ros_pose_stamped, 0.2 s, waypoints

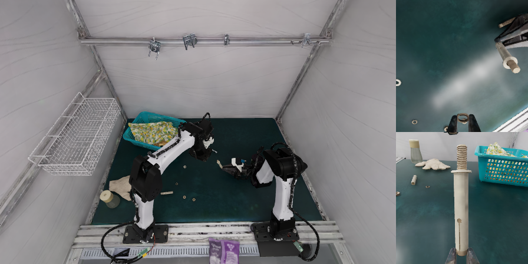R 305 -89 58, 16 98 -10, 99 -15 6, 10. L 301 26 163, 3 -25 -97, -54 -82 19, 11. Camera -126 68 882, 65 -2 -76, -2 -100 1
right_pose: {position: {x: 0.3046, y: -0.0892, z: 0.0580}, orientation: {x: -0.548, y: -0.498, z: -0.525, w: 0.419}}
right_gripper: {position: 0.0102}
left_pose: {position: {x: 0.3010, y: 0.0257, z: 0.1629}, orientation: {x: 0.952, y: -0.276, z: 0.052, w: 0.117}}
left_gripper: {position: 0.0106}

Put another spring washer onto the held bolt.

right_pose: {position: {x: 0.3039, y: -0.0889, z: 0.0581}, orientation: {x: -0.548, y: -0.497, z: -0.525, w: 0.420}}
right_gripper: {position: 0.0000}
left_pose: {position: {x: 0.2955, y: -0.0042, z: 0.1729}, orientation: {x: 0.953, y: -0.271, z: 0.042, w: 0.125}}
left_gripper: {position: 0.0000}
